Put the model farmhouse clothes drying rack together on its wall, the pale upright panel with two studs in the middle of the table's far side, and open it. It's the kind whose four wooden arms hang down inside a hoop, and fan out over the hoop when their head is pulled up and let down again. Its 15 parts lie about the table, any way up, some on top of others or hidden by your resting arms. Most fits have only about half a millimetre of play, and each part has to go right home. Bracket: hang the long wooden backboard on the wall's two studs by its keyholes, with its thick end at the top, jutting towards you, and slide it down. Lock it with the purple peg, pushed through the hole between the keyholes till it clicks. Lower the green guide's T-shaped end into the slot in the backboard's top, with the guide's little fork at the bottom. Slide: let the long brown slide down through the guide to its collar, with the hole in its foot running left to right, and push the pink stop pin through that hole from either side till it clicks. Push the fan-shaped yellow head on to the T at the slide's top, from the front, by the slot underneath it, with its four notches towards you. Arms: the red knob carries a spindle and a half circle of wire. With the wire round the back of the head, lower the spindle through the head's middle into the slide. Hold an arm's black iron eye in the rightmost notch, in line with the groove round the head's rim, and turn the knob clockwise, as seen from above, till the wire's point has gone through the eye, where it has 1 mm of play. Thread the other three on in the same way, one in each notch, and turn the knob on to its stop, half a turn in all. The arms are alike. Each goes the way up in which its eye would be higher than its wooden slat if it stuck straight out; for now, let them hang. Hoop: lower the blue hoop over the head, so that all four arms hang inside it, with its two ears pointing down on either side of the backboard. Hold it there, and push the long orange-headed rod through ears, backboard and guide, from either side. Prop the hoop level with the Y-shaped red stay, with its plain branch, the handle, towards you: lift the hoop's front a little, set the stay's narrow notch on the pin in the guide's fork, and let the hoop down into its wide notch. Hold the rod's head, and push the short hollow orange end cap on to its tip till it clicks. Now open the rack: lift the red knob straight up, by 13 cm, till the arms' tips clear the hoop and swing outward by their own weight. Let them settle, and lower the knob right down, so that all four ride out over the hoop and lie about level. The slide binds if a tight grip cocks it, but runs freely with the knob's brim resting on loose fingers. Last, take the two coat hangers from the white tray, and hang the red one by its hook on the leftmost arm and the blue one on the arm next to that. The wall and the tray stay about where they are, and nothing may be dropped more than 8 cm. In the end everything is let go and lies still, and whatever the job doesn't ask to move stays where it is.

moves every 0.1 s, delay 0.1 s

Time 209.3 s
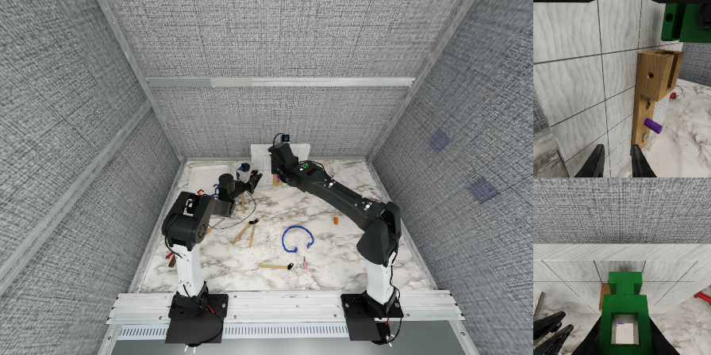C550 R515631390500550587600498501032 L491654393571504571571499429026

R494502503501498502490
R493499503502498503490
R494499503502498503490
R494499503502498503490
R494499503502498503490
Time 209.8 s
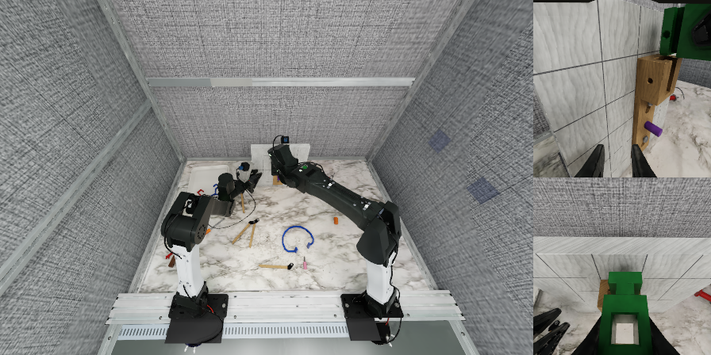C550 R515631391500550587600498502032 L491653393571503571571499429026

R494500502
R496501501
R498501501
hold
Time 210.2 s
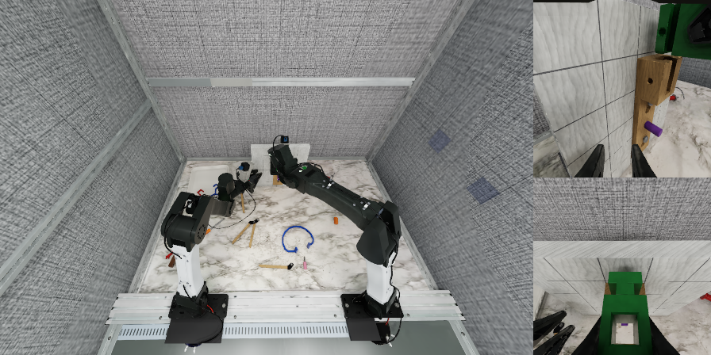C550 R513631391497549587600500503032 L491653393571503571571499429026

hold
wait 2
R501502499
R500502499
R500502499
